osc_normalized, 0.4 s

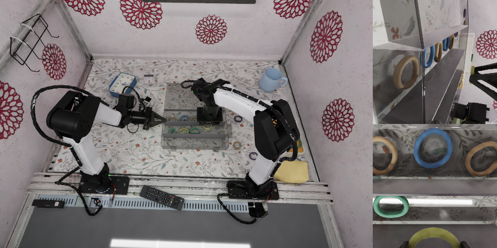R 262 -120 83, 6 0 -100, 2 -100 0, 39. L 291 81 54, 11 -94 -33, 3 -32 95, 0. Camera -178 -43 831, 50 2 -86, 3 -100 0

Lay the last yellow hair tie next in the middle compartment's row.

[0.044, 0.015, -0.279, 0.000, 0.000, 0.000, 0.39, 0.000, -0.001, -0.002, 0.000, 0.000, 0.000, 1.00]
